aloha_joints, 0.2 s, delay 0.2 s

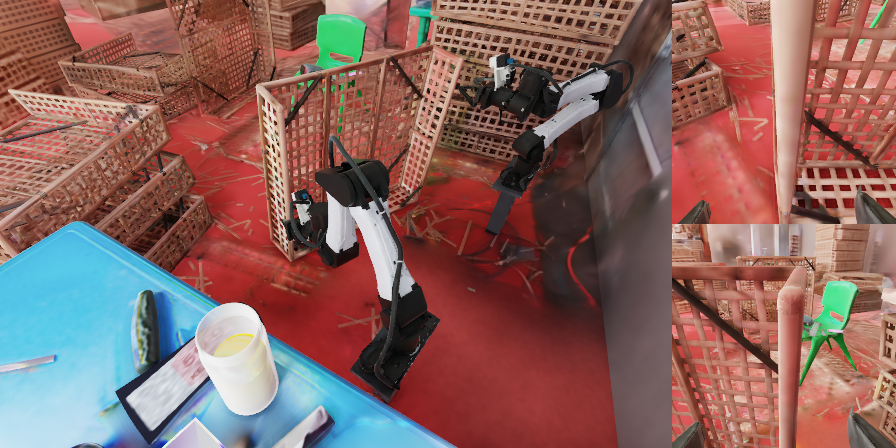R joints 60 33 21 19 70 -7, 228 -322 296, 98 -18 4, -18 -98 2, 74. L joints -17 128 37 77 1 0, 451 257 32, 92 -30 -24, -31 -95 1, 75. Camera -121 790 738, 45 -57 -69, -78 -62 0
[-0.304, 2.232, 0.638, 1.337, 0.018, -0.008, 0.82, 1.045, 0.576, 0.366, 0.323, 1.228, -0.130, 0.81]

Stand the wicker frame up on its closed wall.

[-0.295, 2.160, 0.597, 1.350, 0.034, -0.014, 0.82, 1.147, 0.530, 0.323, 0.326, 1.316, -0.117, 0.82]
